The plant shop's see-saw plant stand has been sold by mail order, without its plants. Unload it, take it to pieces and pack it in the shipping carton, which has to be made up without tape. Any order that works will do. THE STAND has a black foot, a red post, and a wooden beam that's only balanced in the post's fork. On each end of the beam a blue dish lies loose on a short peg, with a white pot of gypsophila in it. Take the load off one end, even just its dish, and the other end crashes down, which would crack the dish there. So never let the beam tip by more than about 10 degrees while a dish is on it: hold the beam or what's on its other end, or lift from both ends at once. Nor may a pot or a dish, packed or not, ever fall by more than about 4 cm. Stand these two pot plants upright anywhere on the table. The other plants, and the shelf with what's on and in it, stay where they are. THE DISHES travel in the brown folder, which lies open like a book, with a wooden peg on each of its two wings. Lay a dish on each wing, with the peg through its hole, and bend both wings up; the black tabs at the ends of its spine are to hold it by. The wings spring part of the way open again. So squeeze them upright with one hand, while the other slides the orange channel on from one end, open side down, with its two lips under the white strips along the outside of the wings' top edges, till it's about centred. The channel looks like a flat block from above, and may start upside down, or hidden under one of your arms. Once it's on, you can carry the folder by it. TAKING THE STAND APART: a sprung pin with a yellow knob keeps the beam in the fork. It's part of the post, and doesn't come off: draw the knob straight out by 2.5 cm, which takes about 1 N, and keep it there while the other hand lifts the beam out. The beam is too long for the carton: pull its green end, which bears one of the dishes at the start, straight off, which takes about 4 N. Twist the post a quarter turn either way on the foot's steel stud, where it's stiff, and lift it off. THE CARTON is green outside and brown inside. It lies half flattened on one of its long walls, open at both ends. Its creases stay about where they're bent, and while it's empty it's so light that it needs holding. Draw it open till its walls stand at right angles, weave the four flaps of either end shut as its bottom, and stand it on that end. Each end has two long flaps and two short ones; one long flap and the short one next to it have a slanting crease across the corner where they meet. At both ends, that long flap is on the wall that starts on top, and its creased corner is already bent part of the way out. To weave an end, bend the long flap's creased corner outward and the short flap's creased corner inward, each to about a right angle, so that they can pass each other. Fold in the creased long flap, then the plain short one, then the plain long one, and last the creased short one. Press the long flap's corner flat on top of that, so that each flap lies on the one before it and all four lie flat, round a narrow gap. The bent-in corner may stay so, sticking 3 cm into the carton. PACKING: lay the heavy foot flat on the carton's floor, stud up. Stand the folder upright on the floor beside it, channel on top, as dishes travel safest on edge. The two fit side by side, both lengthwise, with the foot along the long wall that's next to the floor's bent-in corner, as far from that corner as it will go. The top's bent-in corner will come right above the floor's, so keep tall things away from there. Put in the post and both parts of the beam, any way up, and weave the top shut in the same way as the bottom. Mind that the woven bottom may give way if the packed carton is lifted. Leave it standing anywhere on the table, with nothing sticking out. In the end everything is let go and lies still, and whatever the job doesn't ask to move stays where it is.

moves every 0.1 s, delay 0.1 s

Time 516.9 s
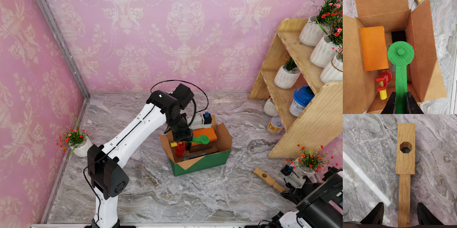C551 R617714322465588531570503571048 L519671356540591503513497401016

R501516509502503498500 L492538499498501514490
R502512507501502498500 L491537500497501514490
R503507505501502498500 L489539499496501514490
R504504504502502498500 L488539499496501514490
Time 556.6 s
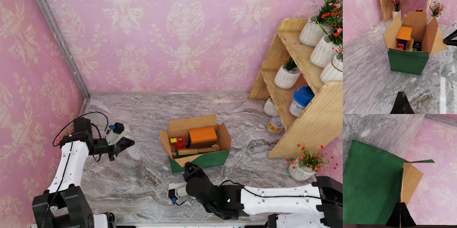C551 R515681337467539586455413522002 L464672354584541535539500408000

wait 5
R500499503493497499498
R500499507486493498498
R500498510480489496498
R500499509476487495498
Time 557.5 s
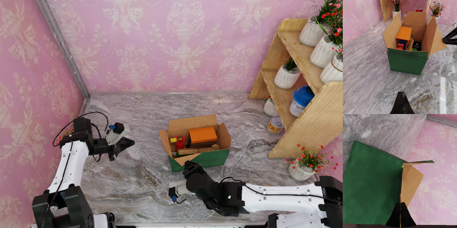C551 R515679339463546581454416528002 L464672354584541535539500408000

R500503506475486494498
R501506503475485494499
R501508502474484495499
R500510501473484495499
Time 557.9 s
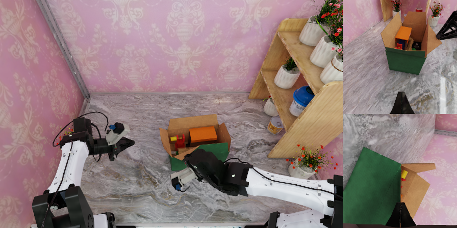C551 R515678343457562566450423540002 L464672354584541535539500408000

R500512500473484496499
R499514498474484497499
R499516496473484499499
R499518495472485500499
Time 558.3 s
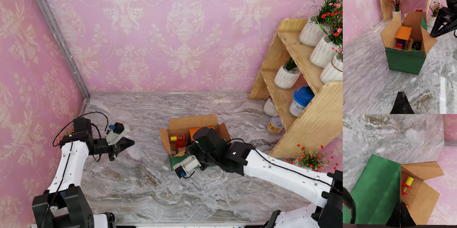C551 R515678348450575544447434553002 L464672354584541535539500408000

R500519494474486500499
R499521493475487500499
R499523491480489498499
R500526490484490497499
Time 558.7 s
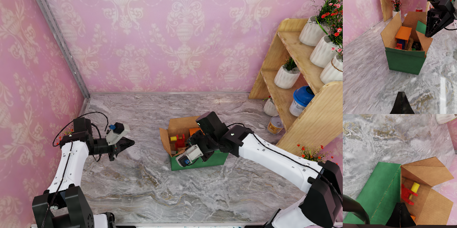C551 R515680351444580520447446565002 L464672354584541535539500408000

R501526490490492495499
R501527490493492494499
R501526489494493493499
R501526489495493493499
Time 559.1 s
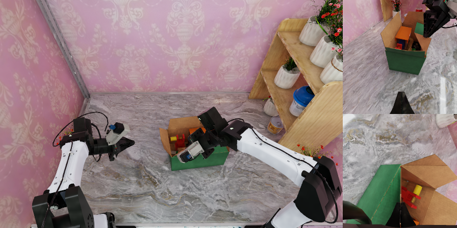C551 R515680352442580516447448567002 L464672354584541535539500408000

R501525489495493493514
R500525489496493493506
R500522490496493494511
R500510490498494496506
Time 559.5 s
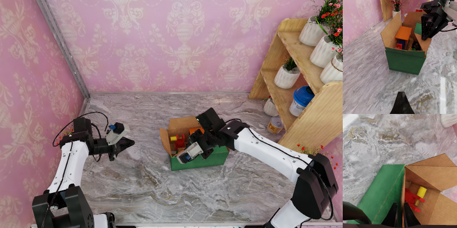C551 R515684352443581514444450567010 L464672354584541535539500408000

R504502489498495497512
R506495490499495498507
R513484490499496499500
R519473490499497499500
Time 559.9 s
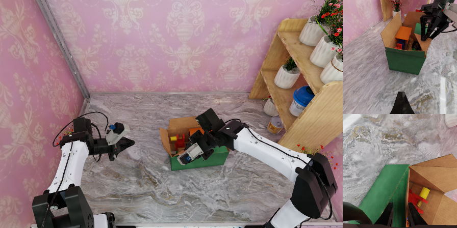C551 R516684351445582512443452566022 L464672354584541535539500408000

R526468492497503503500
R532467496495508505500
R534470498493513508500
R533474498491516510500
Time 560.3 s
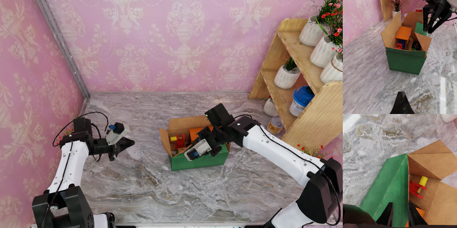C551 R526677353444582515451453573022 L464672354584541535539500408000

R533475497490518511495
R534473496489519512495
R534470497489519513480
R534468496489519513482
